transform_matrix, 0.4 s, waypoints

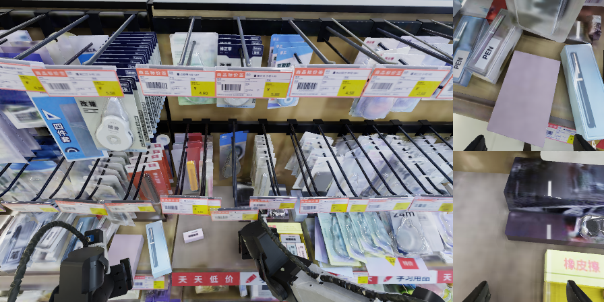R 280 -114 67, 80 5 -60, 6 -100 0, 65. L 171 253 118, 68 15 -72, 22 -98 0, 73. Camera -63 -7 737, 71 -4 -70, -4 -100 2
right matrix: 0.596 0.065 0.801 0.280 0.037 -0.998 0.054 -0.114 0.802 -0.002 -0.597 0.067; gripper: 0.065
left matrix: 0.699 0.215 0.682 0.171 0.157 -0.977 0.148 0.253 0.697 0.003 -0.717 0.118; gripper: 0.073

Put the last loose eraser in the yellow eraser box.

right matrix: 0.576 0.227 0.786 0.295 0.137 -0.974 0.181 0.055 0.806 0.003 -0.592 0.060
left matrix: 0.699 0.216 0.682 0.171 0.157 -0.976 0.148 0.253 0.697 0.003 -0.717 0.118; gripper: 0.074
